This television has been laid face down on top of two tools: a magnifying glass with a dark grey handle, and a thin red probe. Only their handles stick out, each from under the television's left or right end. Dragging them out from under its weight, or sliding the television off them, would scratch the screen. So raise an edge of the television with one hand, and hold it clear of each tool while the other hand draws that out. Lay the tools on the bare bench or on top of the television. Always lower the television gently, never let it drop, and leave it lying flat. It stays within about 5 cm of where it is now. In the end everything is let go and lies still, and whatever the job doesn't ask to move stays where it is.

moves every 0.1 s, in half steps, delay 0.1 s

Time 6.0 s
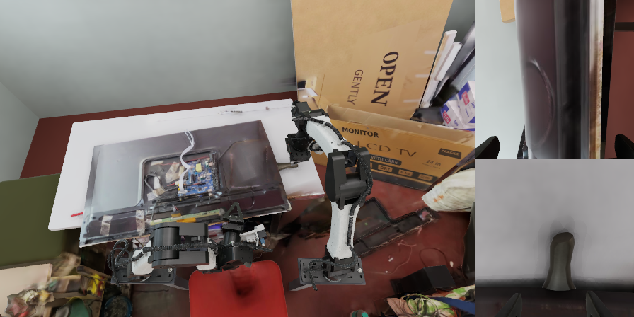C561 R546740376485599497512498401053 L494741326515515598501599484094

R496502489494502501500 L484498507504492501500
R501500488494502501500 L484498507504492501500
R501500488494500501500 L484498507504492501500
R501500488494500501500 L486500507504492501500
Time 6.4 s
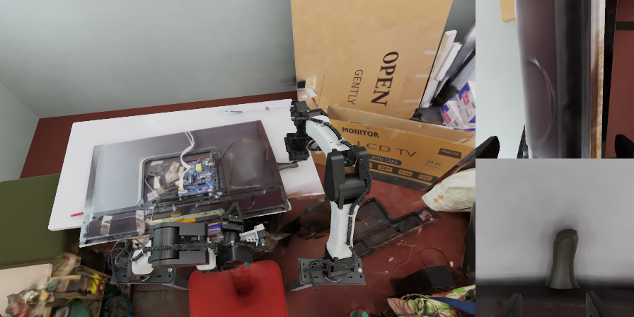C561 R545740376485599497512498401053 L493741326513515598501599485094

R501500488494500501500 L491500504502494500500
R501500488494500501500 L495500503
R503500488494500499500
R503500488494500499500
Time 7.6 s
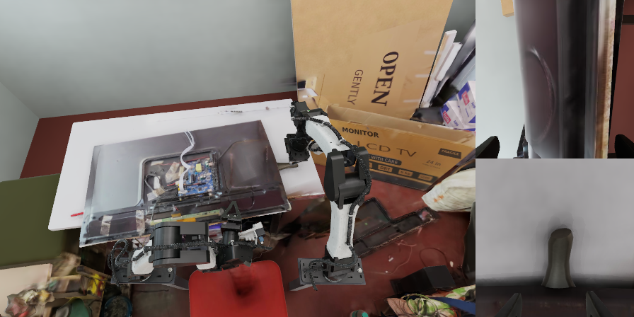C561 R546740375485599495512496401053 L492741327511514598501599486094

hold
hold
L502498498500500498460
L502498500500500498460
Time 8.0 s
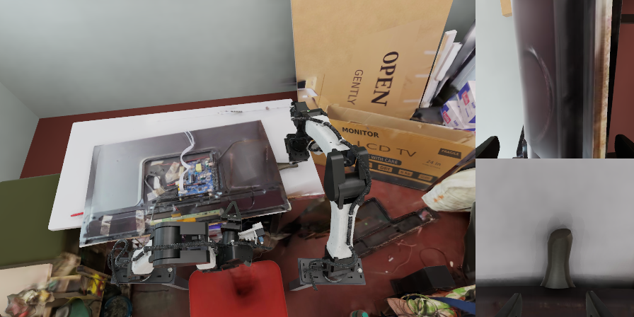C561 R546740375485599494512496401053 L492741327511514598500599486076

L502498500500500498460
L504498499500500498460
L502498498500500498460
L504498499500500500464
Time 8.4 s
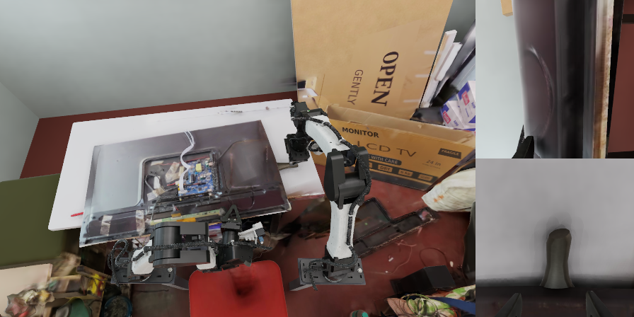C561 R546740375485599494512496401053 L492741327510514598501599486037

L504498501500500500464
L504498499500500500464
L504488501
L506478501
L508458502
L510436502
L510420502
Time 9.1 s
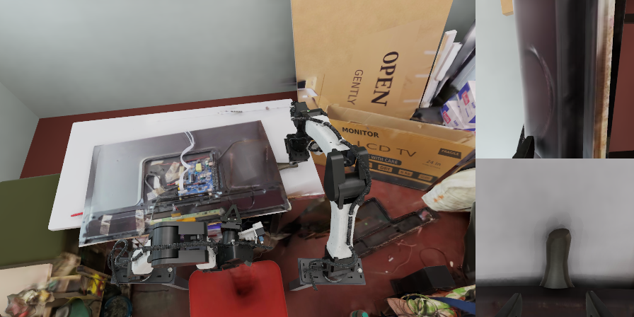C561 R546740375485599494512496401053 L492740327510515598501599485036

L512406503
L511396506502500498490
L512384511502500498490
L511376515500498498490
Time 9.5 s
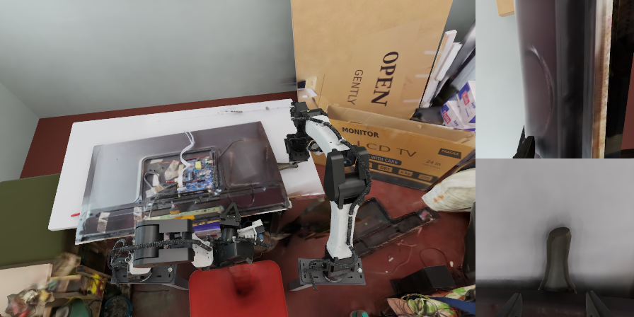C561 R546740375485599494512496401053 L491735328512520597501598480036

L511370517500498498490
L511366517502496498490
L511364517502496498490
L511374515506496499490
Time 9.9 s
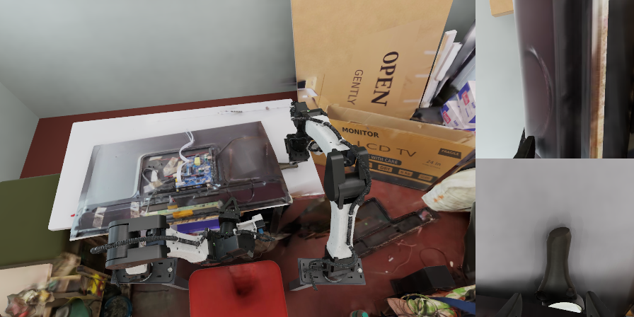C561 R546740375485599494512496401053 L491727330512527596501596473036

L512382513509498498490
L512396509511498496490
L513402507513498495490
L513406505515498495490
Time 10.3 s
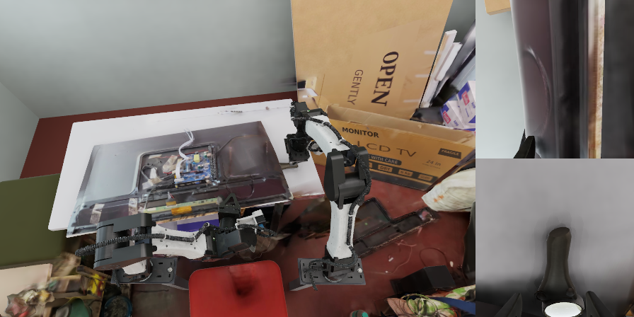C561 R546740375485599494512496401053 L491724331511530595501595470036

L513406505515498495490
L513406505515498495490
L513406505515498495490
L513408505515500495490
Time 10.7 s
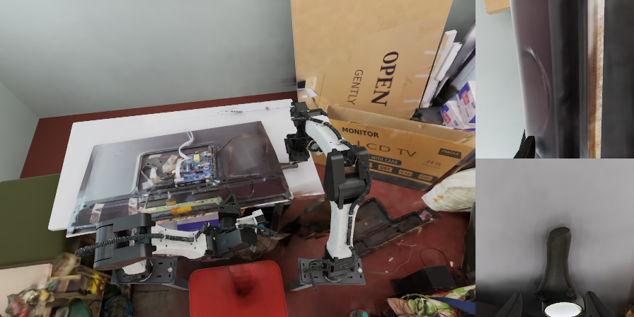C561 R546740375485599494512496401053 L491724331510530595500595470036

L513408505515500495490
L513410505515500495490
L513412505516498493490
L514412503516498493490
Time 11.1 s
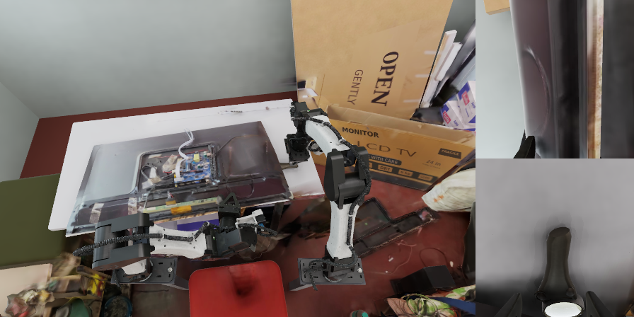C561 R546740375485599494512496401053 L491723331510530595500595469036

R502510500 L514418503515498495490
R502520500500502500500 L511424505513498495490
R506544499500504500500 L507438504511498494490
R508560502 L507450504509498496490
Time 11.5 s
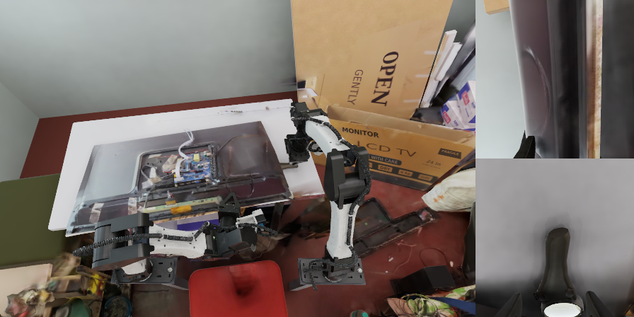C561 R546742373485599492512494401053 L491723331510530595500595469036

R506556510504506501500 L505454503509500496490
R502548519508506502500 L504466501507500497490
R499540524510504502500 L504478501
R497534524510504502500 L502484498504500499490
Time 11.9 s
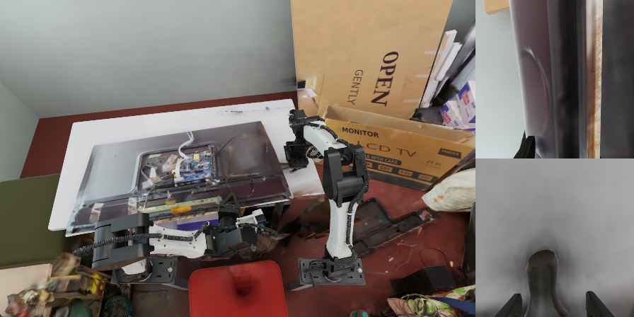C561 R546750372486598490511491401053 L491723331510530595500595469036

R500534520510504502500 L502488498
R500530518508504502500 L502492498502500498490
R500526518508504502500 L500496498
R500524518508502502500 L500498498
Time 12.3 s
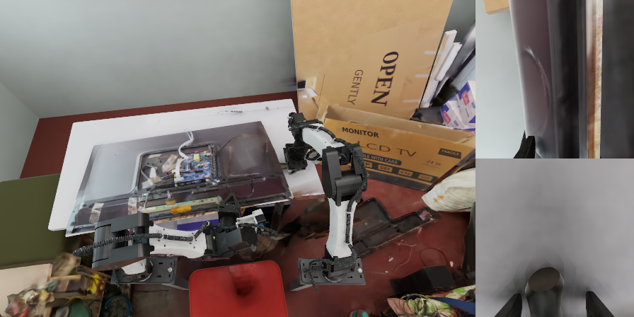C561 R546753372486599490510492401052 L491723331510531595500595469036

R500530518508502502500
R500536518508502502500
R500536516508502502500
R501536515506502501500
R501534513
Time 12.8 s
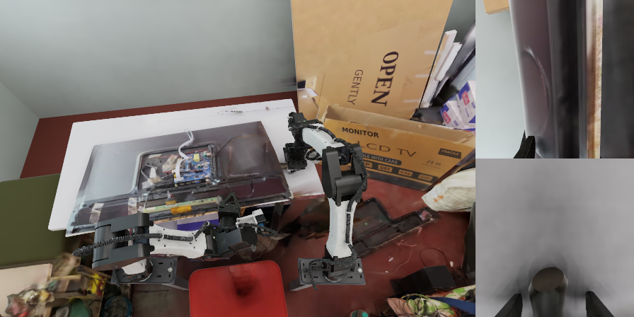C561 R546753372485599491510493401052 L491723331510531595500595469036

R501534513506502501460
R501534513506502501460
R501534513506502501466
R504534511504502501471 L500496502
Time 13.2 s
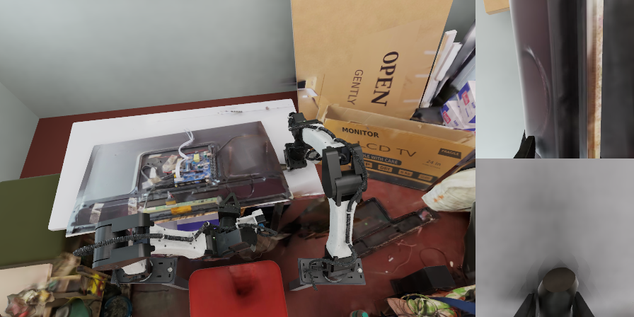C561 R546753372485598491510493401030 L491723331510530595500595469036

R504534511504502501471 L500496502
R502534511504502501471 L500496502
R502534511 L500494500
R504534511 L500494500
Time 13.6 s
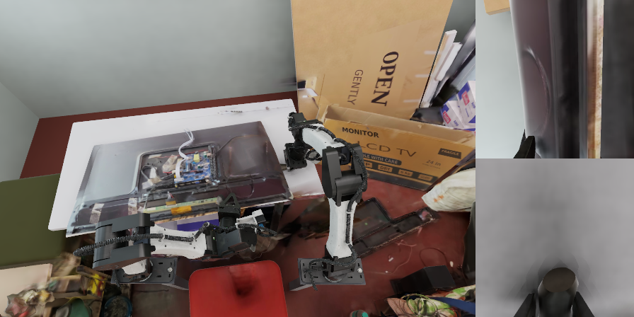C561 R546753372485598491510493401030 L491724331511530595500595470036

R504534511 L500494500
R504534511 L500494502
R504534511 L500494502
R504534511 L500494502
R504534511 L500494500
R504534511 L500494500
R504522511 L500494500
R504510511 L500494502
R514492519506496501490 L500494502
R525476528506490501490 L500494502
R541476538506474501490 L500494500
R556478545506460501490 L500494500
R561484540504450501490 L500494500
R555490528502444500490 L500494502
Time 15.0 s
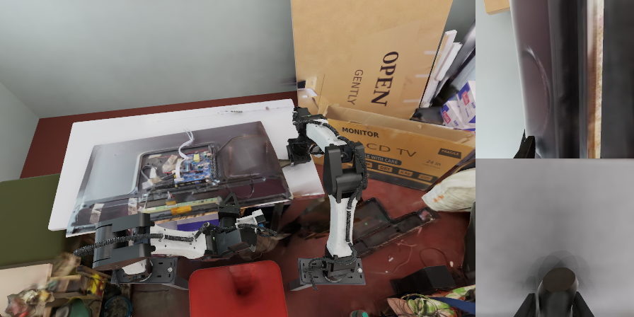C561 R551751379485598492522495403030 L491724331511530595500595470036

R545492520500438500490 L500494502
R539490519500438500490 L500496502
R537490518502438498490 L500494500
R537490516502438498490 L500494500
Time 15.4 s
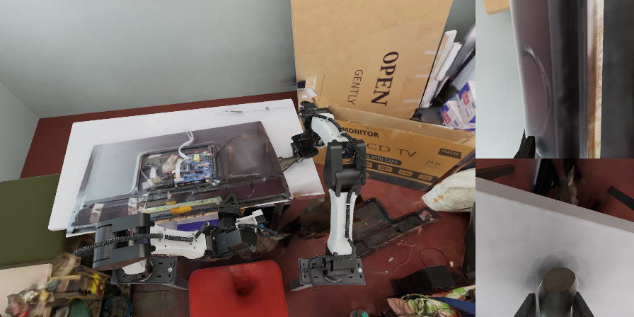C561 R555752382486598488547496412030 L491724331511530595500595470036

R536490514501438496490 L500494500
R533490516501438496490 L500496502
R528494512501438496490 L500494502
R527496508501440496490 L500494502
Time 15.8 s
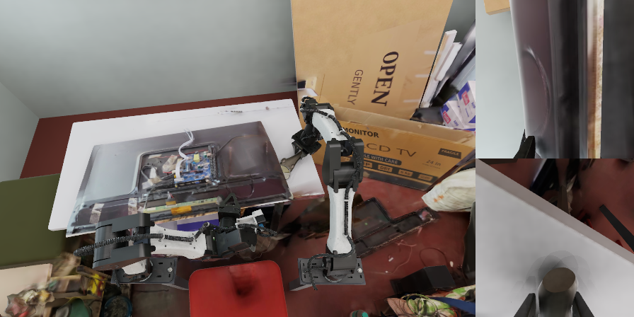C561 R557752385489598485570497429030 L491724331511530595500595470036

R523498507501440496490 L500494500
R521498509501440496490 L500496500
R516498512501438496490 L500496500
R512498511501438496490 L500494502
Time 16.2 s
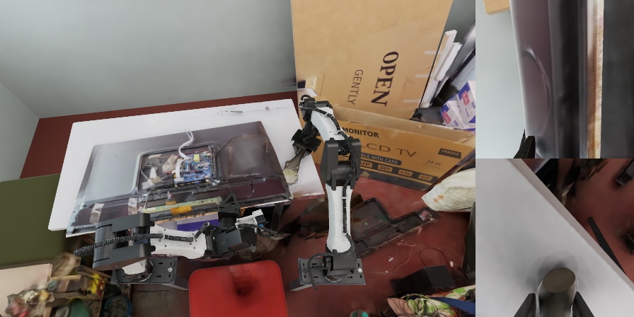C561 R559753386493598483586497449030 L491724331511530595500595470036

R511502506501446496490 L500496502
R507506504501454496490 L500494502
R505504503501466496490 L500494500
R507508508503476497490 L500494500
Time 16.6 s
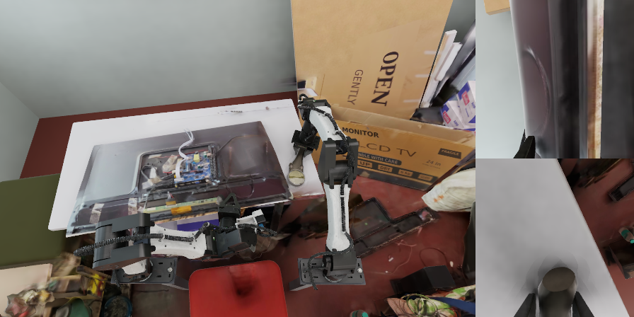C561 R559754386496598481595498467030 L491724331511530595500595470036

R508512508503484497490 L500494500
R508512508503488497490 L500496502
R508512508503490497490 L500494502
R508512508503492497490 L500494502
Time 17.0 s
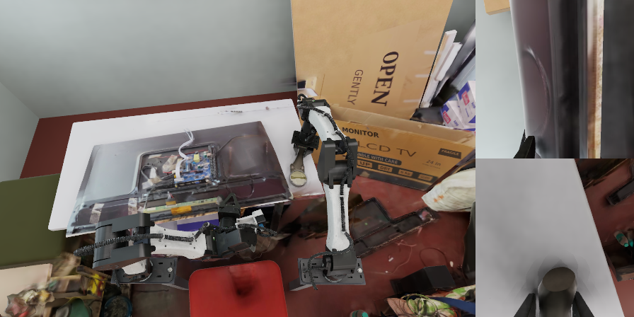C561 R559754386496598481596498471030 L491724331511530595500595470036

R508510510503492497490 L500494500
R508512510503494497490 L500494500
R508510510503494497490 L500494500
R508510510503494497490 L500494502
R508512508503494497490 L500494502
R508512510503494497490 L500494502
R508510510503494497490 L500494500
R508510510503494497490 L500496500
R508512510503494497490 L500496502
R508510510503494497490 L500494502
R508512510503494497490 L500494502
R508510510503494497490 L500496500
R508510510503494497490 L500496500
R508512510503494497490 L500496500
R508512510503494497490 L500494502
R508510510503494497490 L500496502
R508512510503494497490 L500496502
R508510510503494497490 L500496500
R508510510503494497490 L500494500
R508512510503494497490 L500494500
R508510510503494497490 L500496502
R508512510503494497490 L500496502
R508512510503494497523 L500502500
R508510510503494497523 L501510496504500501490
R508512508503494497520 L502530492510500500490
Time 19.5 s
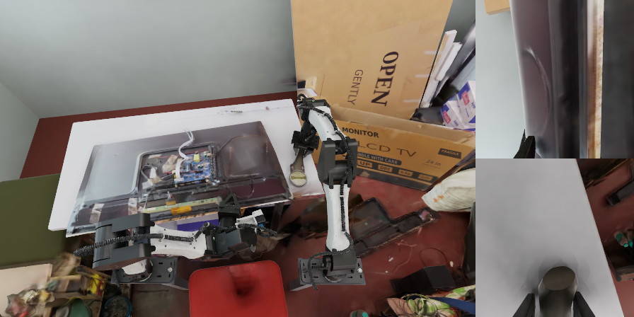C561 R559753386496598481596498471050 L491724331511530595500595470036

R510512508503494495500 L503548488515498499490
R510512508503494495500 L503562486518498500490
R510512508503494495500 L505564485519498498490
R510504508505494495500 L507562485519500496490
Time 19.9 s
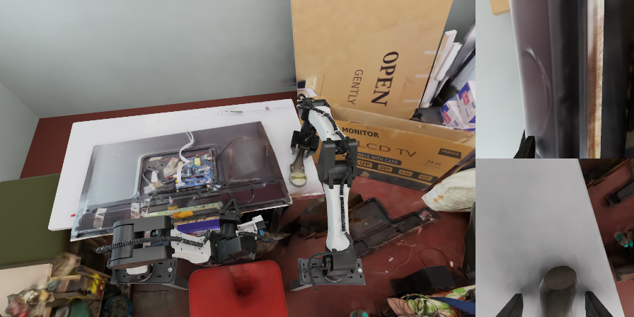C561 R559753386496598481596498471051 L491733328510522597499598478036

R510496508505494495500 L507558487518500494490
R508474508511494496500 L506546491512502492490
R506452510516494500500 L505534495506502493490
R506430510520496500500 L505528497502502492490
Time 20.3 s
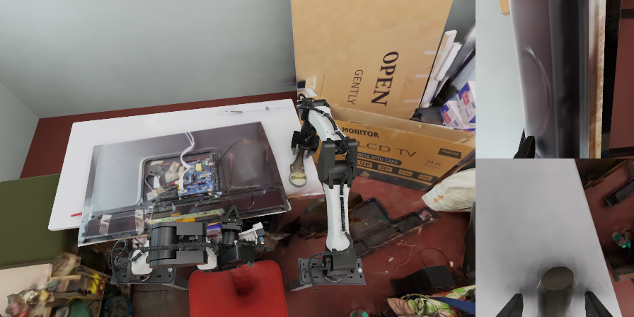C561 R559753385498598481596497473051 L492742326509514599498599487036

R505410515527496500500 L505528497500504492490
R505410524529496500500 L505524497498504491490
R505410526529496500500 L504528499497504493490
R503420523527496500500 L505534497495504495490
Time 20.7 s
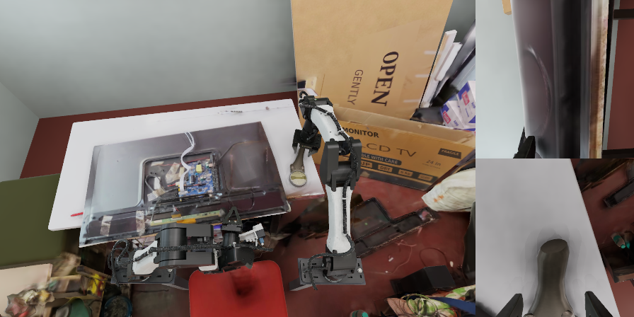C561 R559746385497599486596499473051 L492743326508512599499599488035

R504428519525496499500 L505538497495504495490
R504430517525498499500 L505538497495506493490
R504432517523498499540 L505542497493506492490
R504434521523498499540 L505544497493506492490
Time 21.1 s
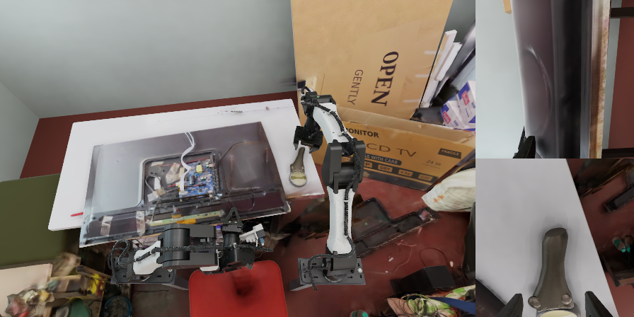C561 R559741385497599489596500473070 L492744326507510599498599490035

R504438521522498501524 L505548497492508492490
R504438519522498501500 L505550497492508492490
R504440519522498501500 L505552497492508492490
R504444519520498500500 L505554497490510492490
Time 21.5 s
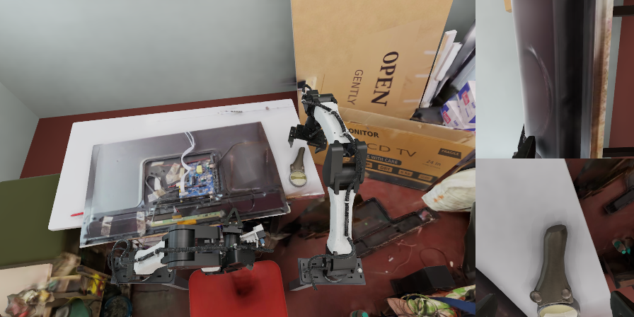C561 R559739385497600491596501473093 L492745326506509599498600491035

R504452517518498500500 L505550497490510492490
R504458517516498500500 L505548497489510494490
R504458517516498500500 L505548497489512494490
R504458517516498500500 L505548497489512494490
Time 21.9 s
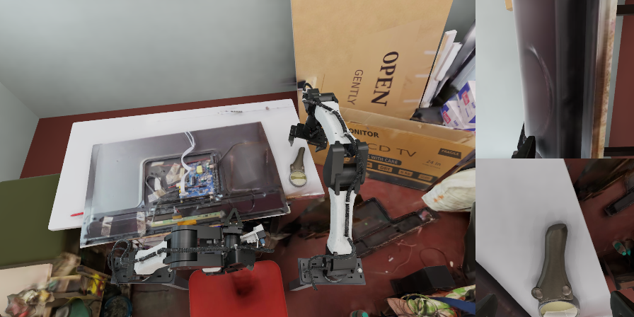C561 R559738385497600492596501473093 L492746326505509599498600491035

R504458517516498500500 L505548497489512494490
R504458517516498500500 L505548497487512493490
R504460517516498500500 L505548497487512493490
R505468515515498499500 L505548497487512493490
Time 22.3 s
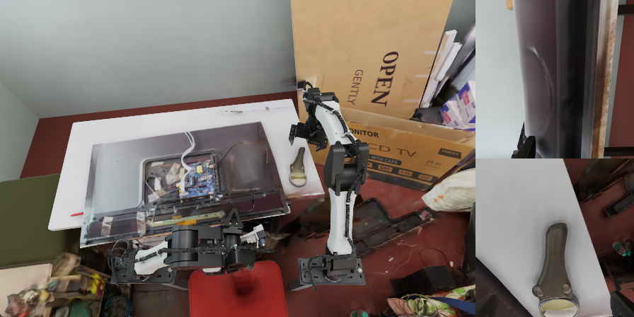C561 R559735386497600495596502473093 L492745326505508600499600492035

R503482513510498500500 L505548497487512493490
R504496509 L504548499487512493490
R502502509 L504548499487512493490
R503502507 L505546497487512493490
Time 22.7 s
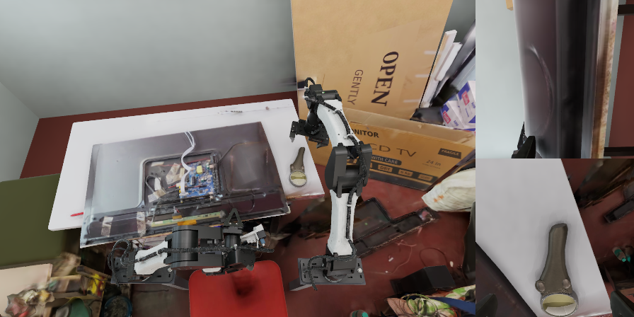C561 R559732387497600498597503474093 L492746326505508600499600492035

R503504507 L505546497487512493490
R503504507 L505546497487512493490
R503502507 L505546497487512493490
R503504507 L505546497487512493490
R503502507 L504546499487512493490
R503502507 L505546497487512493490
R503502507 L505546497487512493490
R503502507 L505546497487512493490
R503502507 L505546497487512495490
R503502505 L505546497487514495490
R501502504 L505546497487514495490
L505546497487514495490
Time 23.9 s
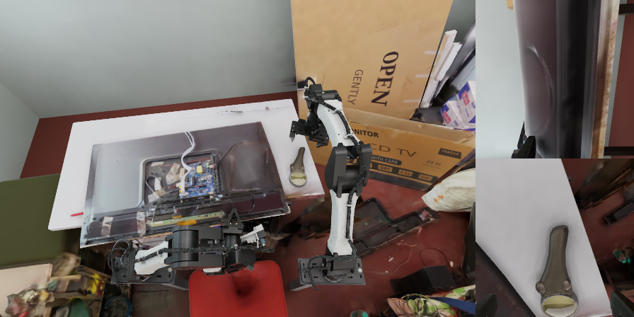C561 R559732387497600499597503475093 L492746326505508600499600492035

L504546499487512495490
L504546499487512495490
L505540497489512495540
L507532495489512495540
L507524495490512498540
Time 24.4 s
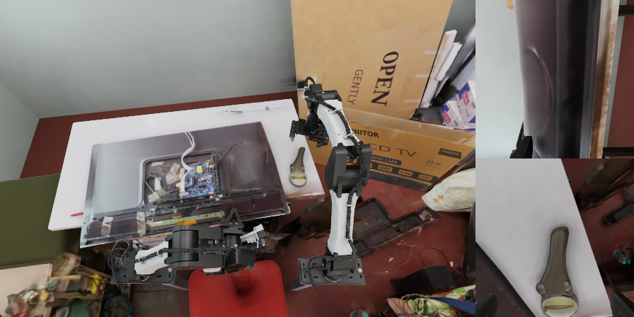C561 R559732388497600500597503475093 L492747326505509599502600491071

L508510493491510502523
L508504493493510505518
L508496492495510505508
L515494477490514490500
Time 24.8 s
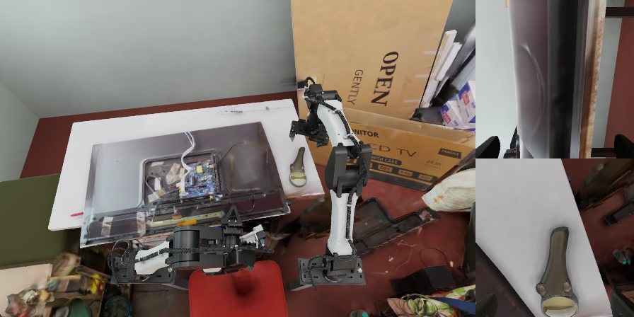C561 R559733388497600500597503475093 L492747326505509599502600491093

L521496462483518474500
L525494442478522462500
L524496429474526458500
L513484429471522457500
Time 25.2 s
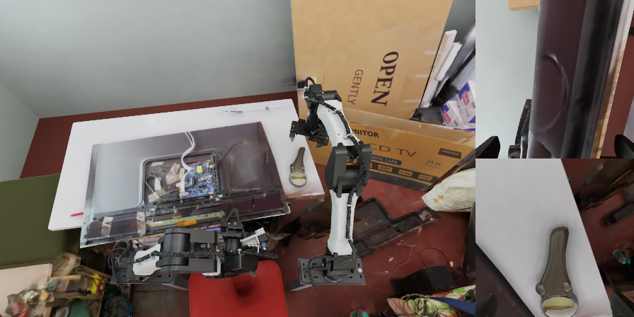C561 R559733388497600500597503475093 L496743319514511598520597486093

L502472435468518458500
L482454459468508460500
L467446481467500462500
L467468493474498478500
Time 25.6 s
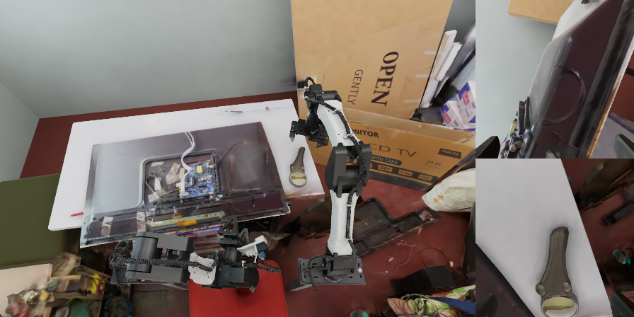C561 R559733388497600500597503475093 L496733312522517596545586475093

L459474508475494484500
L453476520474490488500
L449468526474486486500
R493498494501496496500 L445460535475482484500
